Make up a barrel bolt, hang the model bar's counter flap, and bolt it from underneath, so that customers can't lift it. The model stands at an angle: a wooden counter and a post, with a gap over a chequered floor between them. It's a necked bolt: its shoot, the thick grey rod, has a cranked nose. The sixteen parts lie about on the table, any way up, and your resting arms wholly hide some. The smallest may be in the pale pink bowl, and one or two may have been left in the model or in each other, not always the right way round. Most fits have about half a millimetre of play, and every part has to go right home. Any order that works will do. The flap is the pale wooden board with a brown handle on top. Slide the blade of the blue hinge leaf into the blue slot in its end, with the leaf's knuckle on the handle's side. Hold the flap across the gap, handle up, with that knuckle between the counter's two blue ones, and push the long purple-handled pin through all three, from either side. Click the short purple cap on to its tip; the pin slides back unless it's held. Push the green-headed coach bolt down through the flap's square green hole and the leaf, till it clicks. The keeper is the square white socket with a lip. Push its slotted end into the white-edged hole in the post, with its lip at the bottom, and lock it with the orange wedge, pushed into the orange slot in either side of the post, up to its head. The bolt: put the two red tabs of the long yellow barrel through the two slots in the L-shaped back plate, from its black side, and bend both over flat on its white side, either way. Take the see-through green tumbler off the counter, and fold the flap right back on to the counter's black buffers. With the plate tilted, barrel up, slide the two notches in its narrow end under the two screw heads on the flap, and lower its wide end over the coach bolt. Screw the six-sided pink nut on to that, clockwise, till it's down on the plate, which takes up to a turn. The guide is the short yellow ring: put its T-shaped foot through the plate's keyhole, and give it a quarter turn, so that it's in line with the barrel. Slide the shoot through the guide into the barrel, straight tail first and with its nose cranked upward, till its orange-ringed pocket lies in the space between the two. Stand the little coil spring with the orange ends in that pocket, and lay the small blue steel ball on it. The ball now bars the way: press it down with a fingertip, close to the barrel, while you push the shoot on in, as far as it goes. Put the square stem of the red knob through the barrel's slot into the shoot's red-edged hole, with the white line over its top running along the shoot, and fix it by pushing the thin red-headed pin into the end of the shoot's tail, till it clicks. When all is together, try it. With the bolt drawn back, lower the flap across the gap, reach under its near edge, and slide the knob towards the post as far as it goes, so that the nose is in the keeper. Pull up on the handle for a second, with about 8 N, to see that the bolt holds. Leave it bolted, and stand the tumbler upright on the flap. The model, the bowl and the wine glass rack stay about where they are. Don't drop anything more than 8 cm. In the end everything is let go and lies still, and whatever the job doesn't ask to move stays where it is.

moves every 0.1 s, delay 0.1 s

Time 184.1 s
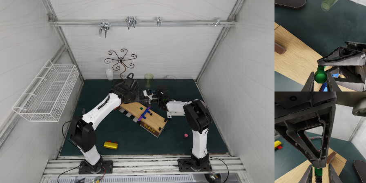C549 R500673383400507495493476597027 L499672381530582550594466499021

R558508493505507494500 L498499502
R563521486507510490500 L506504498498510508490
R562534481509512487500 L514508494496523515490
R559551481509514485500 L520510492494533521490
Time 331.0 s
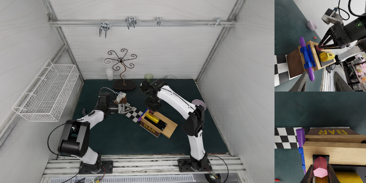C549 R527681363502600501580499440024 L496675362598516511520419444045

R500502500499516500500
R501502501499514500500
R501502501498513500500
R500502500498511500500
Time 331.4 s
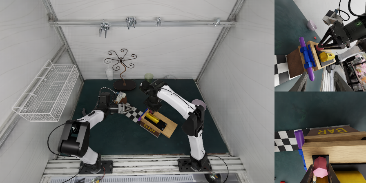C549 R527681363502600501575499434024 L496675362598516511520419444045

R499502499499509500506
R499502499499507500500
R499502499499505501500
hold
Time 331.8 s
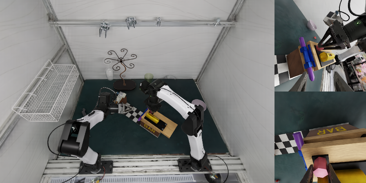C549 R527681363503600500569498427025 L496675362598516511520419444045

hold
hold
hold
hold
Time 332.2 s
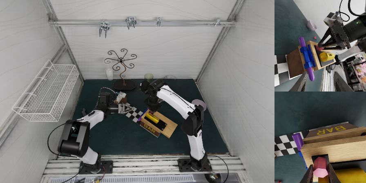C549 R527681363503600500567498426025 L496675362598516511520419444045

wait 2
R500501500500498500490
R500499500501500500490
R500500500501500500514
R500500500501500500509
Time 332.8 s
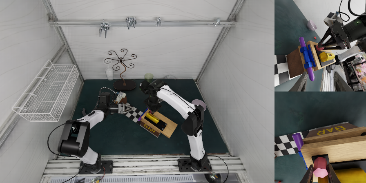C549 R527681363502600500567498426026 L496675362598516511520419444045

R500499500501498499505
R502494501502496499500
R504492500502495498500
R504492501502495498500
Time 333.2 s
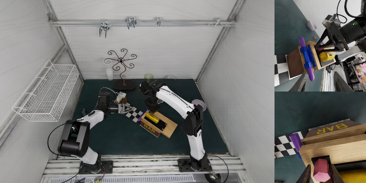C549 R526683363501600498564498423033 L496675362598516511520419444045

R504492500502496498500
R506483500502496498500
R508476500502497498500
R520470495505492498517
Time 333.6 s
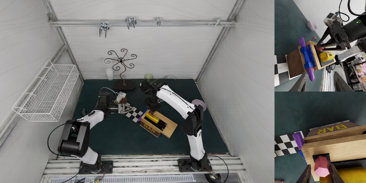C549 R526680363501600500566500425033 L496675362598516511520419444045

R534471488507487496517
R554477479511480495509
R565476478516474497500
R567482482521470499500
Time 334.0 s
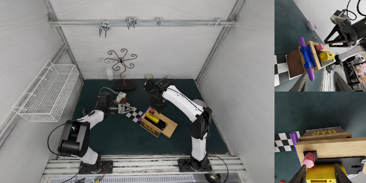C549 R540673357505600506578500437049 L496675362598516511520419444045

R560490490525467500500
R556502493525466499500
R553508496525465499500
R551510498525465499500
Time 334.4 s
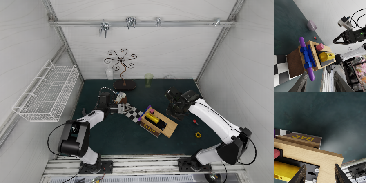C549 R563674349500597525592509463049 L496675362598516511520419444045

R549511497525464499500
R545515497525463499500
R542518496524462498500
R538522496524460498500
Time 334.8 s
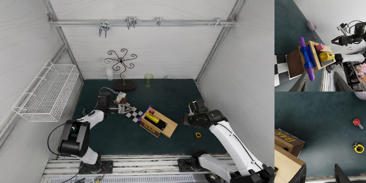C549 R583680344495592539598512485049 L496675362598516511520419444045

R535523496524458497500
R532525496524456497500
R530526497525454497500
R529530497527453497500
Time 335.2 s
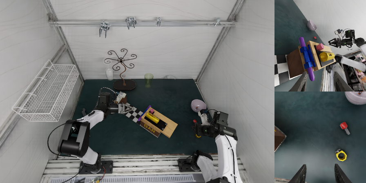C549 R600691339486587548599512508049 L496675362598516511520419444045

R532534495528454497500
R532541495530458496500
R533545495531461494500
R520531499527470493500
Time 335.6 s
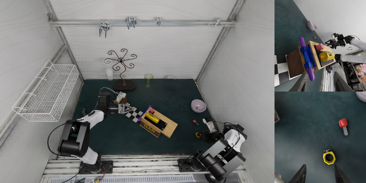C549 R612704335466580550591516538049 L496675362598516511520419444045

R508512505523479490500
R500494511519487489500
R497492509514493495500
R495493507510497499500
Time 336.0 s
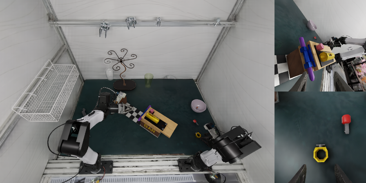C549 R617711334459574553582504557049 L496675362598516511520419444045

R494494506508499501500
R495495505506500502500
R497496503503501501500
R499497502
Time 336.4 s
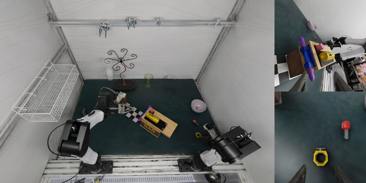C549 R616710335458571557581500559049 L496675362598516511520419444045

hold
hold
hold
hold
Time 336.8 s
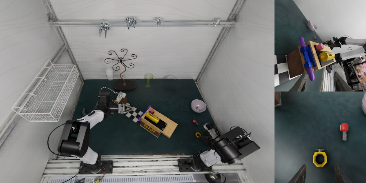C549 R616709335459570559581498559049 L496675362598516511520419444045

hold
hold
hold
hold
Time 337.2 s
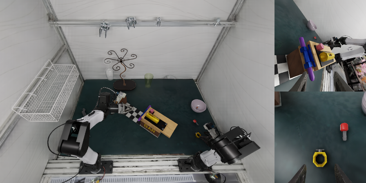C549 R616709335459570559581499558049 L496675362598516511520419444045

hold
hold
R498511501 L501500477499499497500
R496520502500499499500 L502499453498497494500
R495524505 L502497434498496492500
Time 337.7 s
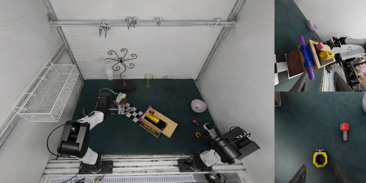C549 R615711335458570558581500558049 L495677358598516511519418446045

R497522509 L503488434501495490500
R501516512502500497500 L504484462503496492500
R502512511502501497500 L503486487502497495500
R504507508502502498500 L502490505501497497500
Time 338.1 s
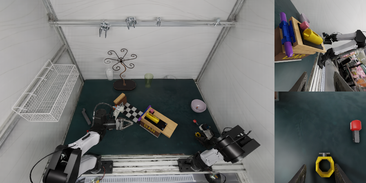C549 R612717337457570557580500560049 L496676338599508513514416447045

R504503506 L502496505
R504501504 L502498504
R503500504 L502499503
R501500503 L502500502
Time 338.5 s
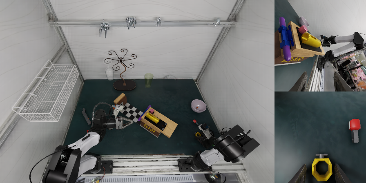C549 R612719338459571558581498559049 L496674339599507516514416447045

R501500502
R500500502501500500460
R500500501501500500460
R500499501501500500469
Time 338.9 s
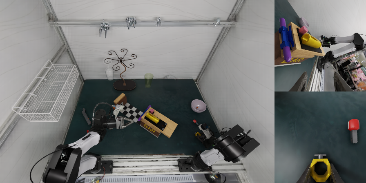C549 R613719338460570558581498559032 L496674339598506516514416447045

R500499501500500500469
R500499500500500500469
R500490500
R500481500
R500471500
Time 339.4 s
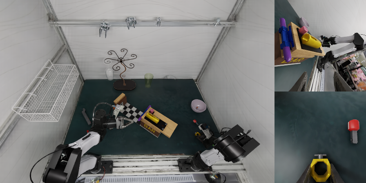C549 R612718338459570558581498559032 L496674339598506516514416447045

R500465501500499499490
R491457500500495494490
R481452498499491490490
R469447496498486482490
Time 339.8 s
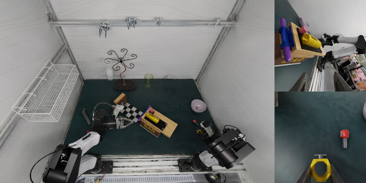C549 R612707340461571559579491561032 L496674339598506516514416447045

R463447494496483477490
R458452491495481472490
R459457490494482469490
R462463490494484467490
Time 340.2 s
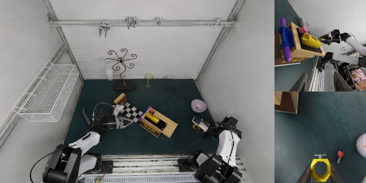C549 R597689341466577554555469578032 L496674339598506516514416447045

R469466492496487464490
R475469496498490462490
R481470500502492460490
R484471505506493459490
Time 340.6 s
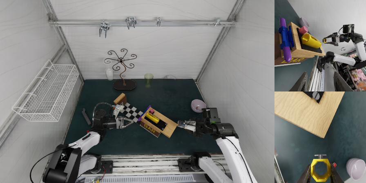C549 R577678336475587542512459591032 L496674339598506516514416447045

R485472510509493459490
R483474513511492459490
R481473514513490460490
R479475514514486462490
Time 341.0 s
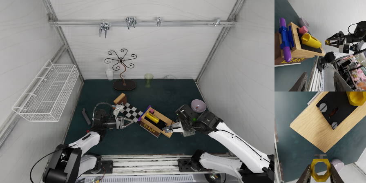C549 R563673334500592540473462588032 L496674339598506516514416447045

R476477514515483463490
R476481512514480463490
R472486513513478463490
R475497513510480466490
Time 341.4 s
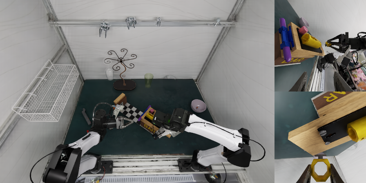C549 R549672335523585548441473576032 L496674339598506516514416447045

R478503514508481469490
R489507514503485474490
R496507514500489479490
R500500512500493486490
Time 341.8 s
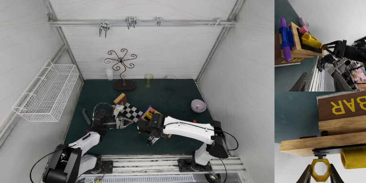C549 R542678335538576554424493564032 L496674339598507516514416447045

R500496510501495492490
R500496508502497495490
R500496508502497497490
R500496508502498497490
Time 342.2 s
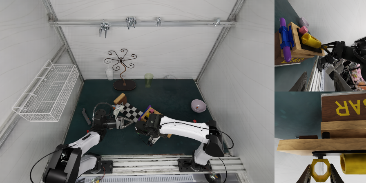C549 R541679336541574554421498561032 L496674339598507516514416447045

R500496508502498497490
R500496507503498497490
R501496506503499498490
R501496504
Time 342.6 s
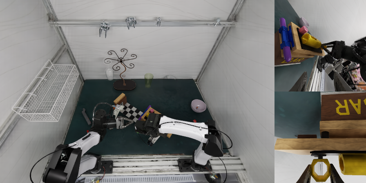C549 R541679337541573555420500560032 L496674339598507516514416447045

R501496503
R501496502
R500497501
R501497500
